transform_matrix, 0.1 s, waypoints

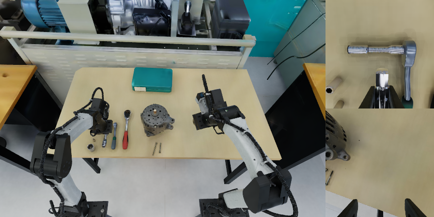R 338 -217 195, 44 16 -88, 30 -95 -3, 59. L 374 248 37, 23 -6 -97, -2 -100 5, 17. Camera -99 -23 948, 56 -2 -83, -2 -100 1
right matrix: 0.849 0.298 0.437 0.338 0.251 -0.954 0.162 -0.217 0.465 -0.027 -0.885 0.195; gripper: 0.059
left matrix: 0.973 -0.022 0.232 0.374 -0.009 -0.998 -0.055 0.248 0.232 0.052 -0.971 0.037; gripper: 0.017

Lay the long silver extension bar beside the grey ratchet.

right matrix: 0.889 0.222 0.400 0.340 0.194 -0.975 0.110 -0.227 0.414 -0.020 -0.910 0.195; gripper: 0.060
left matrix: 0.979 -0.005 0.204 0.368 -0.005 -1.000 -0.003 0.262 0.204 0.002 -0.979 0.020; gripper: 0.000
